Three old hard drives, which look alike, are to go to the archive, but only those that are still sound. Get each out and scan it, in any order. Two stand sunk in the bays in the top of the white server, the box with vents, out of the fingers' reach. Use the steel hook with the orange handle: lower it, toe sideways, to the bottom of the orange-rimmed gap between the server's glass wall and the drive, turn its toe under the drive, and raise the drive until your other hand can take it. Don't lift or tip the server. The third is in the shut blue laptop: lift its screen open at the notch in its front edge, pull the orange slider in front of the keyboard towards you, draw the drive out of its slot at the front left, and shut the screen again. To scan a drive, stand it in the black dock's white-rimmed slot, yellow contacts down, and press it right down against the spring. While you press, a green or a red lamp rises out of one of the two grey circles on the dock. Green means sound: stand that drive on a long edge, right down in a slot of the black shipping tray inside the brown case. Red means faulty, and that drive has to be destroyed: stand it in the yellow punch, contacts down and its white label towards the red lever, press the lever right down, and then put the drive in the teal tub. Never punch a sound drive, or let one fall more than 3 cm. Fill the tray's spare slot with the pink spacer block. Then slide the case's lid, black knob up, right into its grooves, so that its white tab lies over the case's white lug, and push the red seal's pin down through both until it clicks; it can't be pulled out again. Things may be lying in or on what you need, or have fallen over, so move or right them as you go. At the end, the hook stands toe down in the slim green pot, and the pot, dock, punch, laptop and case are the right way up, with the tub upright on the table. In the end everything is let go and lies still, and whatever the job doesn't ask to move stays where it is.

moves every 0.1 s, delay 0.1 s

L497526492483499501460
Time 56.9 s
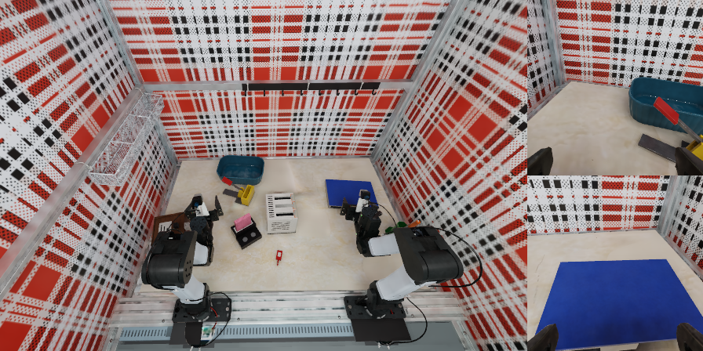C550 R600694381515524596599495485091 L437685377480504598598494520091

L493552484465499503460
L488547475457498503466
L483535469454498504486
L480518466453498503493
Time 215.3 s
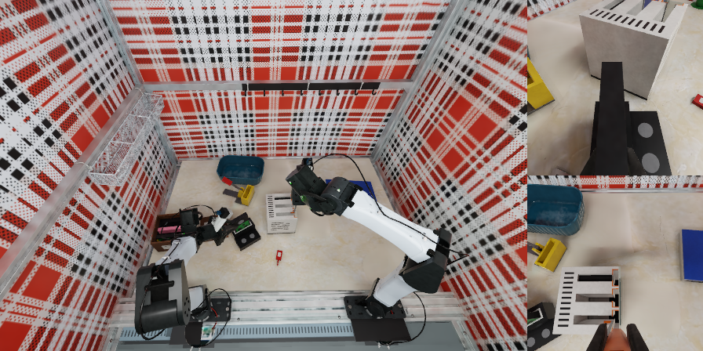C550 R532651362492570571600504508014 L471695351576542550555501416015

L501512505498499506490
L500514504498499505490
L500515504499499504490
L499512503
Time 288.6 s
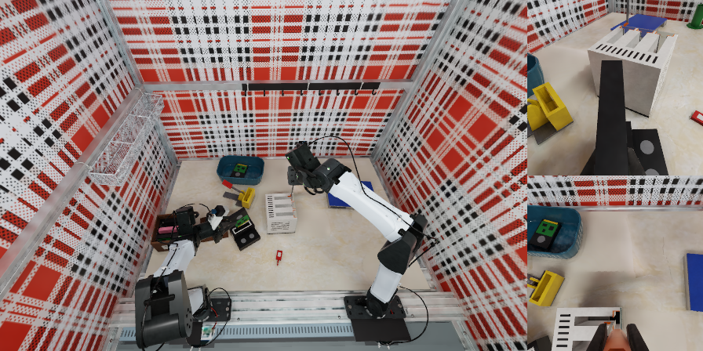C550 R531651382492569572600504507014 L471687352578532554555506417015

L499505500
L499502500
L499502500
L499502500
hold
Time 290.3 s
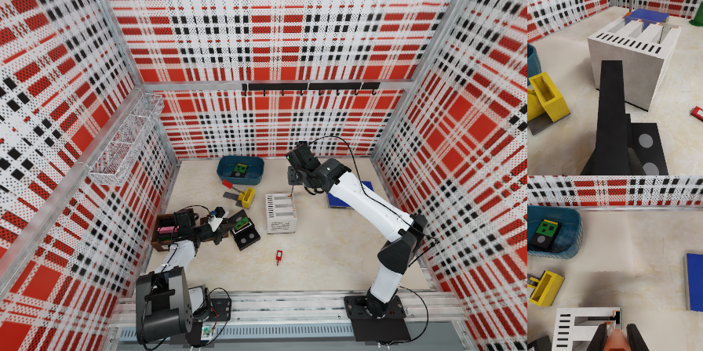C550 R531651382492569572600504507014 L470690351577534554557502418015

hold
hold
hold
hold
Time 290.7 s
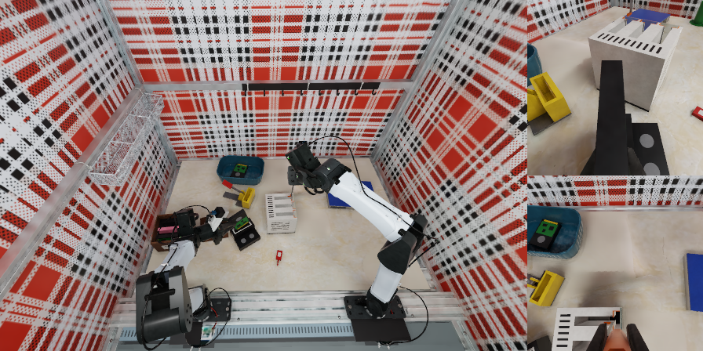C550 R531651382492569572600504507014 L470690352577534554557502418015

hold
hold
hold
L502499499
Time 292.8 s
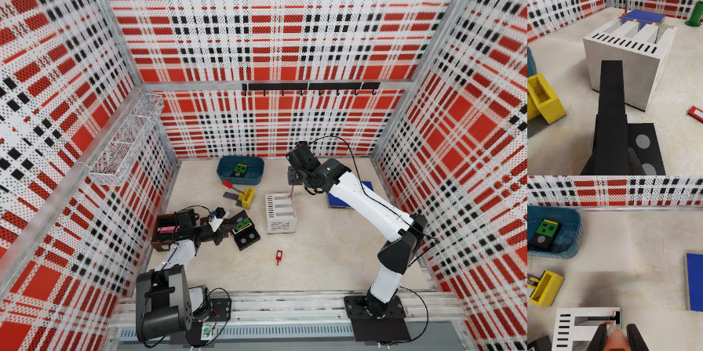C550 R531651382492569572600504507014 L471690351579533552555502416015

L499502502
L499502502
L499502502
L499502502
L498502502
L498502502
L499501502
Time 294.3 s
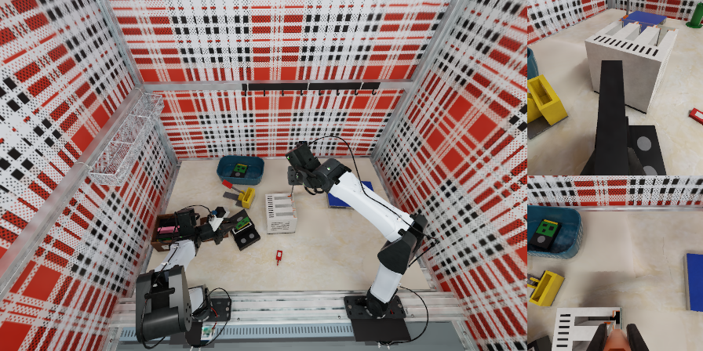C550 R531651382492569572600504507014 L471690351578533553555502417015

L500503500
L500504500500500501490
L500505500
L500505501
L500505501500501501490
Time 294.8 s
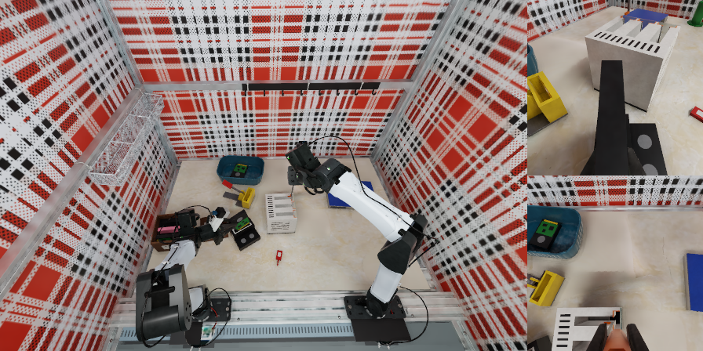C550 R531651382492569572600504507014 L471691351578534553556501417015

L500505501
L500504501500501501490
L500504501
L500502501
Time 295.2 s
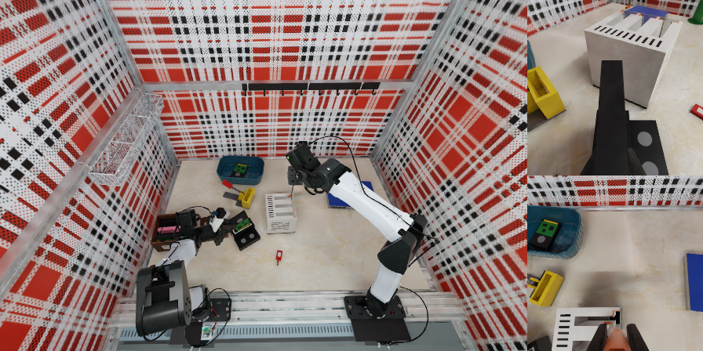C550 R531651382492569572600504507014 L471693352578535552556500417015

hold
hold
hold
L499500498
L497500496501502501490
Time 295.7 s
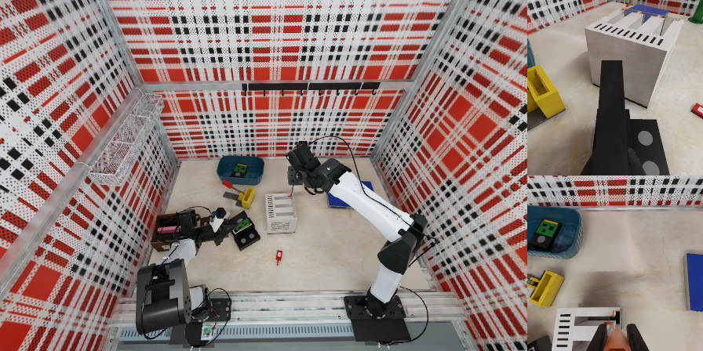C550 R531651382492569572600504507014 L470694352578535552556499417015

L495499497
L494499497500500500490
L495497498
L497496499
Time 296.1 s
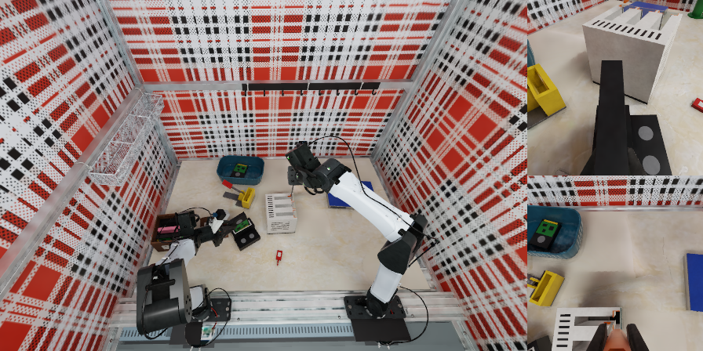C550 R531651382492569572600504507014 L470694351578536552555502416015

L497496499
L497496499
L498496499
L498496500
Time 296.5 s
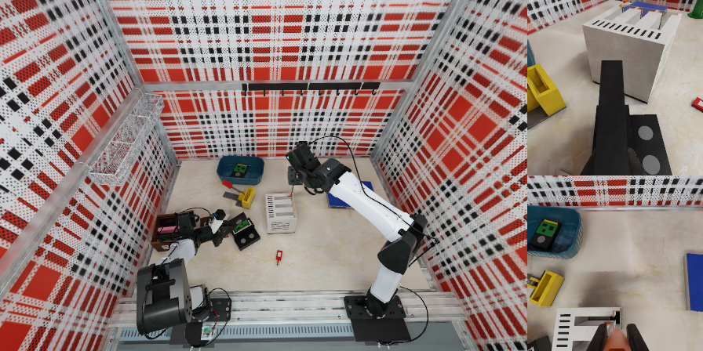C550 R531651382492569572600504507014 L469694351578536552555502416015

L498496500
L499496500
L500497500
L500497500
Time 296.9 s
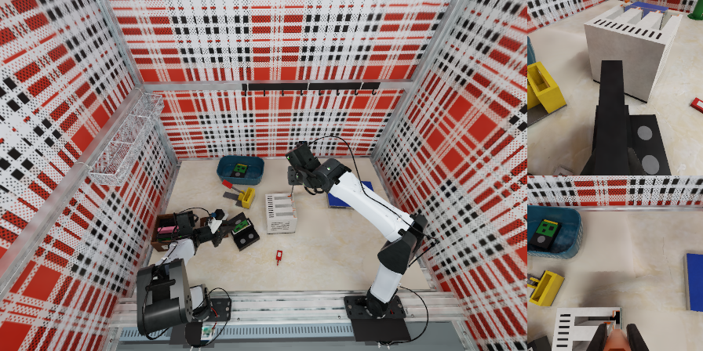C550 R531651382492569572600504507014 L469694351578536552555501417015

L500497501
L500497501
L501498501
L501498500
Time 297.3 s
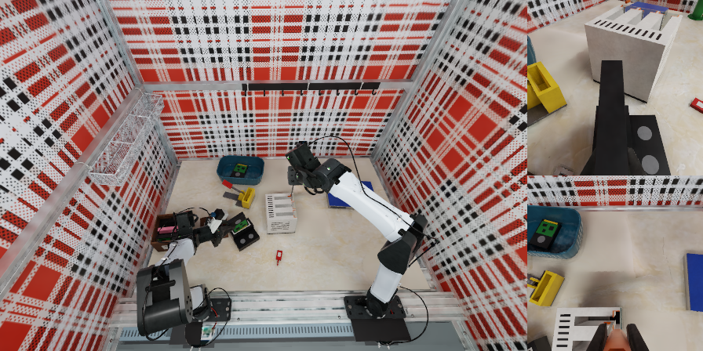C550 R531651382492569572600504507014 L469694351578536552556500417015

L501498501
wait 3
L500504500499499501490
L499509500498498502490
L500512501497498504490
L500514501496498506490
L500516502495497508490
L500516503493497509490
L501517503493497509490
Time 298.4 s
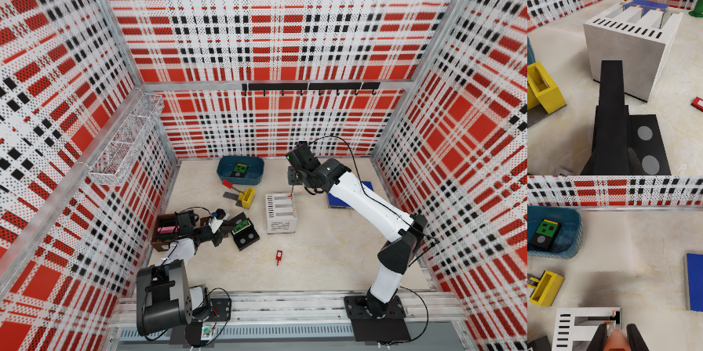C550 R531651382492569572600504507014 L469694351577537552555501417015

L500518503492497510490
L499520502492497509490
L499522502492496509490
L498526501493496507490
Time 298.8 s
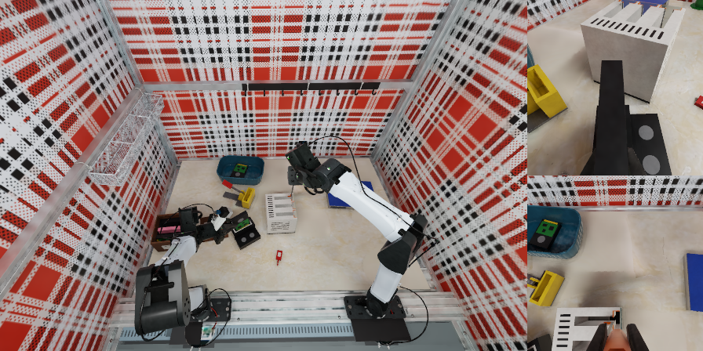C550 R531651382492569572600504507014 L471694352576541551554505416015

L496529500492496507490
L495529499492495506490
L495528497492496505490
L496525495493496504490
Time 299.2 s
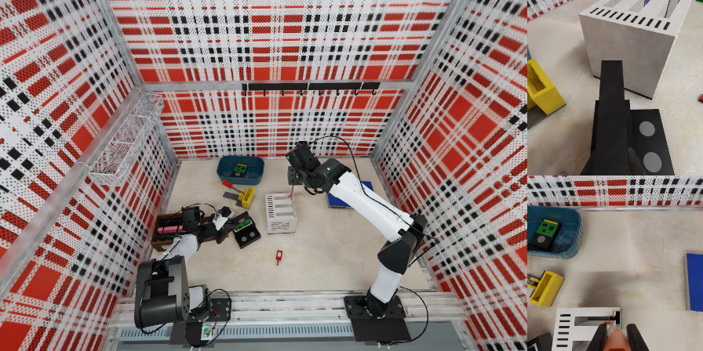C550 R531651382492569572600504507014 L471696353575544550554504416015

L496525495493496504490
L496523494494496504490
L496521495494497504490
L496520495494497504490
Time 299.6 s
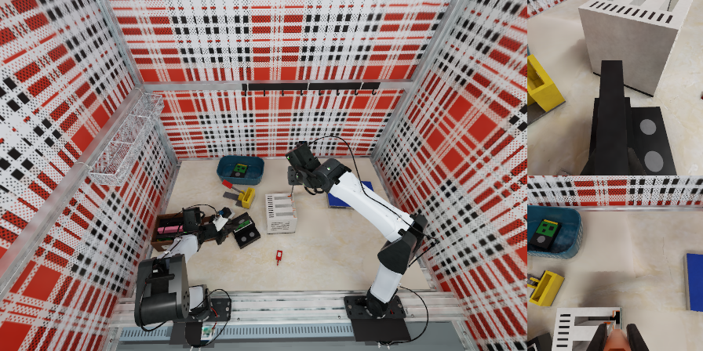C550 R531651382492569572600504507014 L471698353574544550554504416015

L496519495493497503490
L497519495494497503490
L497518495494497503490
L497517495494497503490
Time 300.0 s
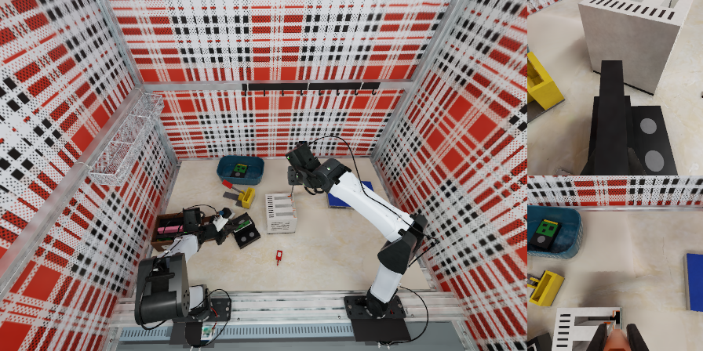C550 R531651382492569572600504507014 L471699353574545550554504416015

L497515495494497503490
L497515495494498503490
L498514495494498503490
L498514495494498503490
L498514495494498503490
L498514495494498503490
L498514495494498502490
L498513495494498502490
L497513495494498502490
L497513495495498502490
L498513495495498502490
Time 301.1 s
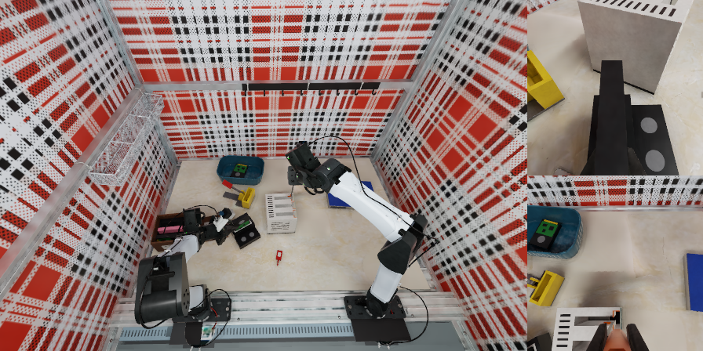C550 R531651382492569572600504507014 L471699353574545550554504416015

L498512495495498502490
L497512495494498502490
L498512495494498502490
L498512495494498502490
L498512495494498502490
L498512495494498502490
L497512495494498502490
L498509494493498502490
L498506493492498502490
L498502494493498502490
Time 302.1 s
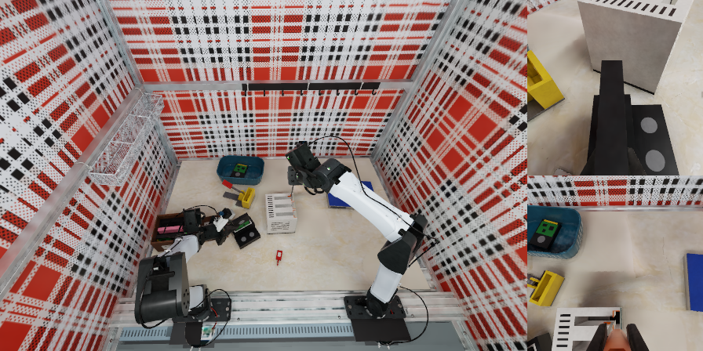C550 R531651382492569572600504507014 L471699353574545550554504416015

L498499495493498502490
L500490496496499500490
L501483499
L502480500
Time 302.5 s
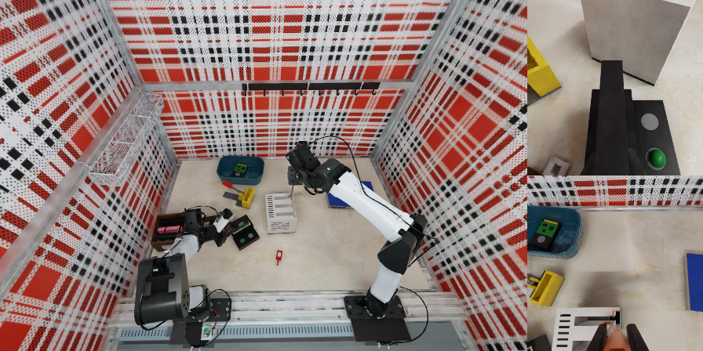C550 R531651382492569572600504507014 L470701352571551549557501418015

L503477501
L503475502501501497490
L503473503502501497490
L504470504503502497490
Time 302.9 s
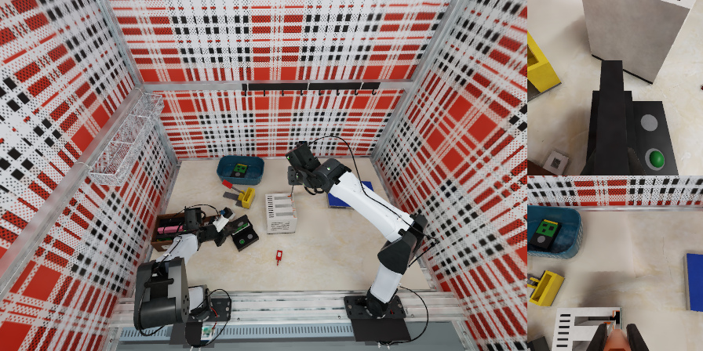C550 R531651382492569572600504507014 L470700351569554548558499418015

L505468505504502496490
L506465506506503496490
L506461507507503495490
L507455509510504492490
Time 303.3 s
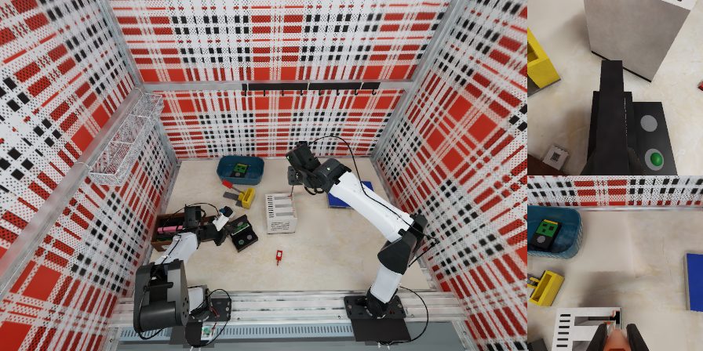C550 R531651382492569572600504507014 L469699351568557547558497419015

L509448510513505490490
L507446509517505486490
L506442507520505483490
L504444505520504482490
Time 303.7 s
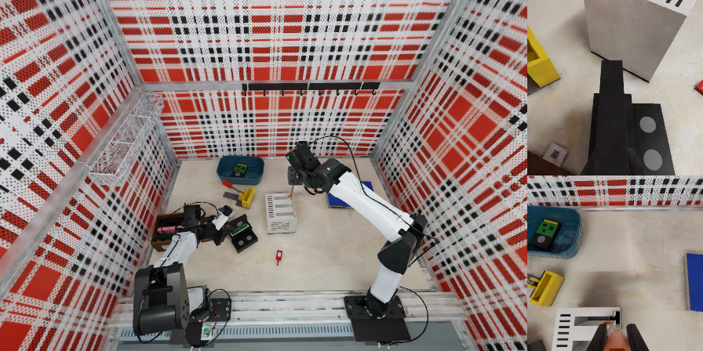C550 R531651382492569572600504507014 L469698350568557546559495419015

L504449502520505483490
L506457502517506486490
L507463503515506489490
L507467503513506491490
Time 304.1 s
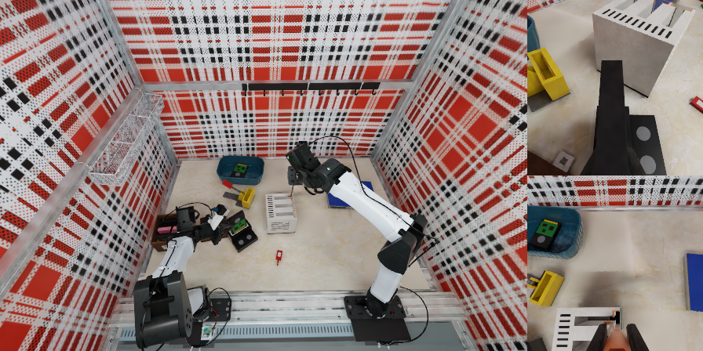C550 R531651382492569572600504507014 L468692350571547552561496421015

L506469503512506492490
L506470502512505493490
L506470503511505494490
L506473502510505494490
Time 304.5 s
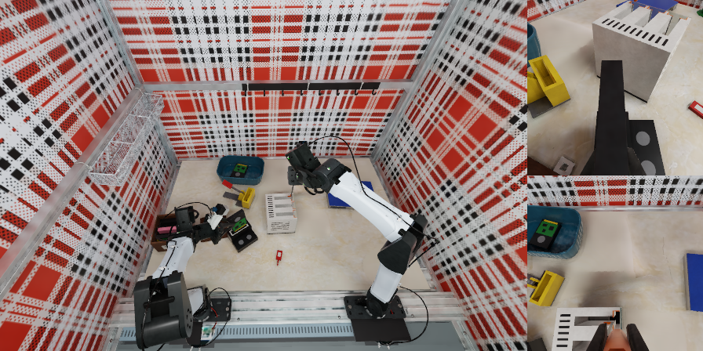C550 R531651382492569572600504507014 L468689351573543553560497420015

L505480501507505495490
L504485501505504496490
L503489501503503498490
L502493501
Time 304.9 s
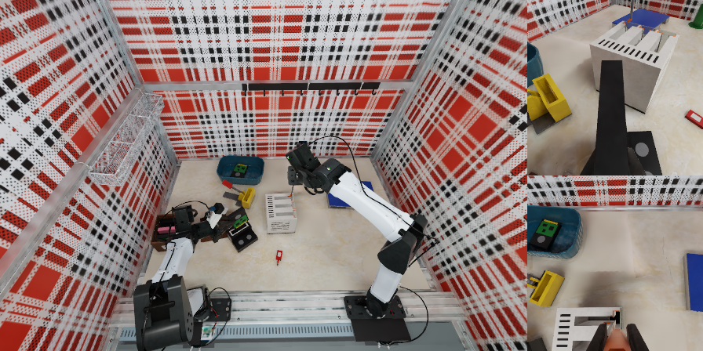C550 R531651382492569572600504507014 L470685351577536553557500418015

L500497501
hold
L500502499
L500503499
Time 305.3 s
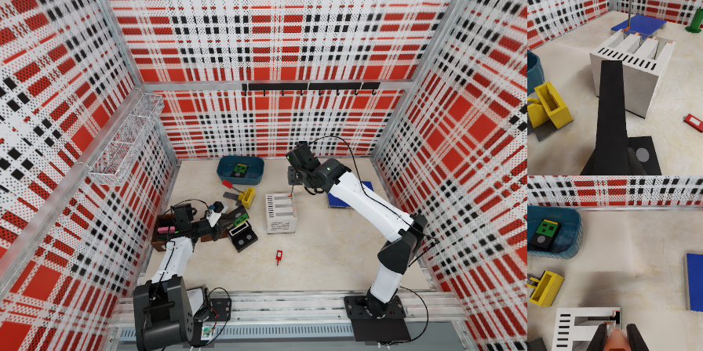C550 R531651382492569572600504507014 L470683352578535553556501417015

L500503499
L500503499
L500502499
L500502499
L499502500
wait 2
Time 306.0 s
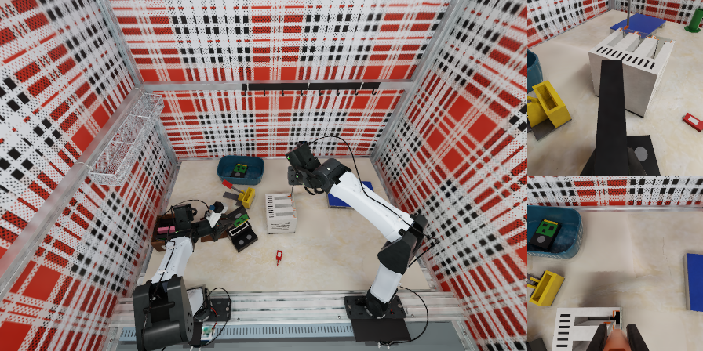C550 R531651382492569572600504507014 L470683351578535552556500417015

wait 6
L499504502501499500490
L499506502
L499507503
L500510500
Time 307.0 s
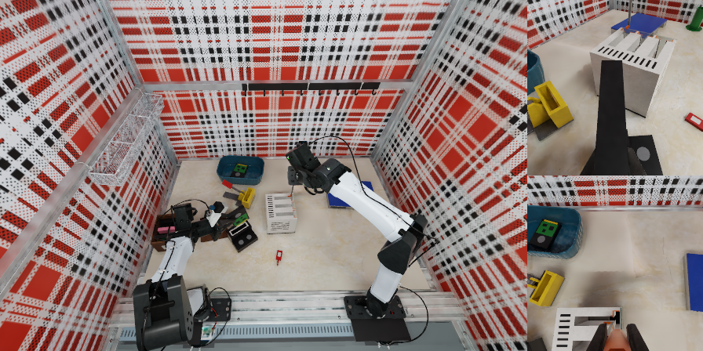C550 R531651382492569572600504507014 L470683352577535553556502417015

L500513498499499499490
L501515496498498499490
L501512497498499499490
L500509498
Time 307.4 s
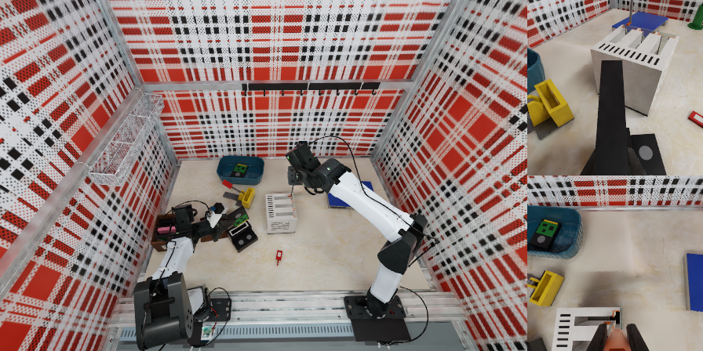C550 R531651382492569572600504507014 L470685352577535553556502417015

L501506498
L501505498
L501505498
L501505498
